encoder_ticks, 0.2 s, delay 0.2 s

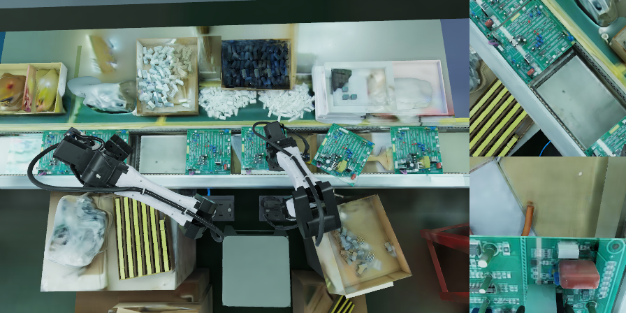R joints 16 79 35 -45 1 107, 190 -105 135, 4 0 -100, -100 1 -4, 23. L joints 62 77 100 -84 6 12, 145 402 442, 32 39 -86, 76 -65 -2, 92. Camera -11 -2 1234, 19 5 -98, 0 -100 -5
2236,2945,2451,1535,2060,3266,23,2759,2927,3191,1095,2121,2186,92

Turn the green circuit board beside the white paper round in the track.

2254,2916,2423,1532,2060,3285,0,2759,2927,3191,1095,2121,2186,92
